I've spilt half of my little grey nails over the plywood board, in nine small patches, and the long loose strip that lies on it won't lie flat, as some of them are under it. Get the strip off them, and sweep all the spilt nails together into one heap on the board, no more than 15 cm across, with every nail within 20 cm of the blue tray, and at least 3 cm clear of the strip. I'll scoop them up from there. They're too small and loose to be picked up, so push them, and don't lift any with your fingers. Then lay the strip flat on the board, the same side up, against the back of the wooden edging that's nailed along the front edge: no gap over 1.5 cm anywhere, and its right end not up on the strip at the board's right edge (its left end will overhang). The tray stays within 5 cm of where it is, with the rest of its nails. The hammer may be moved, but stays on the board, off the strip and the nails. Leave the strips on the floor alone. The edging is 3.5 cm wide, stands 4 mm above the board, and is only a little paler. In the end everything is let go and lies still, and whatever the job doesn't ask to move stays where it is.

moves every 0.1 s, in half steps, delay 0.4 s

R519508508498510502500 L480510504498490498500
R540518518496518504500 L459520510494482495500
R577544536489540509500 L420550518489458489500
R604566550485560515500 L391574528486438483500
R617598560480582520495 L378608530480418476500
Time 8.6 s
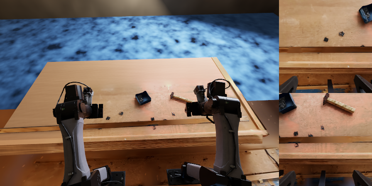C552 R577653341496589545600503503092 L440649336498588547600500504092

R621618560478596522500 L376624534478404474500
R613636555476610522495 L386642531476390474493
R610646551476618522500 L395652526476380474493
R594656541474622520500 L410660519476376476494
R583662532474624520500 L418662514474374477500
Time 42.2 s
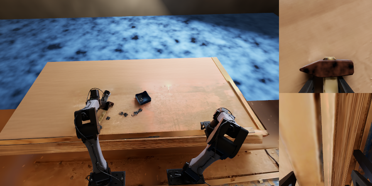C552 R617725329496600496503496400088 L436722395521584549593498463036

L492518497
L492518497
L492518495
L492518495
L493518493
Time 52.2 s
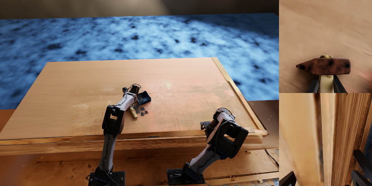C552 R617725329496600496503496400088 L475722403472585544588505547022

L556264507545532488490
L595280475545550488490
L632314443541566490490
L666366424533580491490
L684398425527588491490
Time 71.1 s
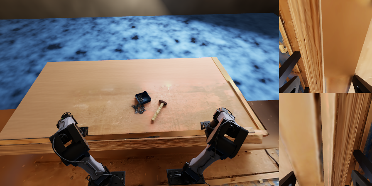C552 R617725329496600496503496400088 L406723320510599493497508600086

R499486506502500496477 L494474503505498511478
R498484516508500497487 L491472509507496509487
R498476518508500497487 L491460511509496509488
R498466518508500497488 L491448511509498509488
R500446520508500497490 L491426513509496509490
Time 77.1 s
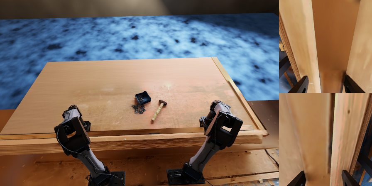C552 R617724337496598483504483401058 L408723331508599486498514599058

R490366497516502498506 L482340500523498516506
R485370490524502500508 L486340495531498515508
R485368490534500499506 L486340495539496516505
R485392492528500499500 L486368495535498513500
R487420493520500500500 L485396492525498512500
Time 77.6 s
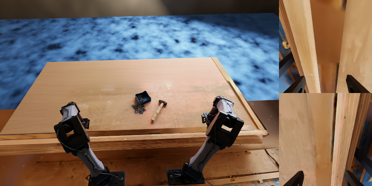C552 R619715341497599485504485401068 L406717333510598483499517599069

R482444494512498501500 L485418490519498512500
R484452494510498501500 L485422492515498512500
R484452494510498501500 L485422492515498513500
R486452495510500501500 L483422492515498513500
R488454497510500499500 L484426494517498514500
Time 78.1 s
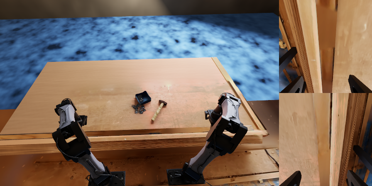C552 R619704340498600495503495400075 L407706333508599494498507600074

R494460499508500497500 L486436497515498513500
R498472502506500497500 L494456497511500509500
R502490502 L496478500505500507500
L496494500
R502504502 L496500500
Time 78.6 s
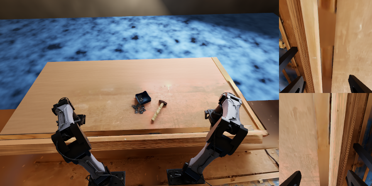C552 R617700340496600497504497400075 L405700333506600497497503600074

R502504502 L496500502
R502504502 L496500502
R502504502
R502504502
hold
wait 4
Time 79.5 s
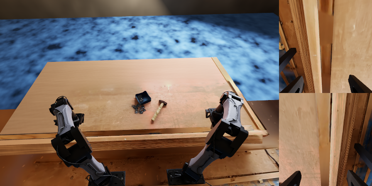C552 R617697340497600499504499400075 L405696332504600501497499600075

hold
hold
hold
hold
hold
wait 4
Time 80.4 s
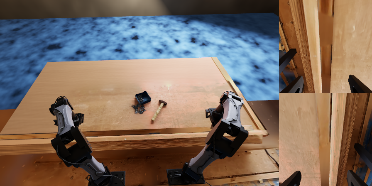C552 R617697340497600499504499400075 L405696332503600501497499600075

hold
hold
hold
hold
hold
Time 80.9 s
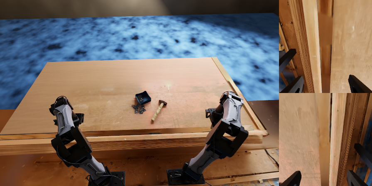C552 R617697340497600499504500400075 L405696332503600501497499600075

done
